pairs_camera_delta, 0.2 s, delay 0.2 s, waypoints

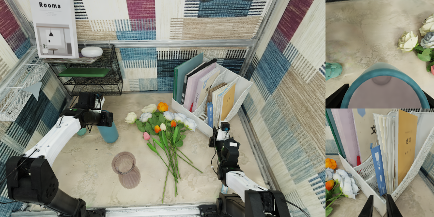R 267 100 852, 2 -66 75, 100 0 -3, 22. L -303 53 870, 5 10 99, 99 9 -6, 92. Camera 886, 0 -63 -78

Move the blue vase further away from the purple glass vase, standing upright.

R: position x=-30 y=+20 z=+9 rotation rx=-17.3 ry=+0.2 rz=-4.2 grip=-1 | L: position x=+0 y=-10 z=-44 rotation rx=+0.0 ry=+0.1 rz=-0.5 grip=+1
